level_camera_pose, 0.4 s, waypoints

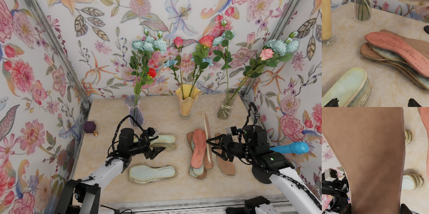R 208 656 335, -76 49 43, 41 87 -26, 50. L -22 725 385, 85 34 39, 45 -9 -89, 73. Camera 883, -2 76 65, 100 2 0
R552664334424549543541587474050 L494681346585534539545491411073

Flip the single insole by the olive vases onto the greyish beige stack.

R522665349401516505514596478036 L496671343594509533519565427073
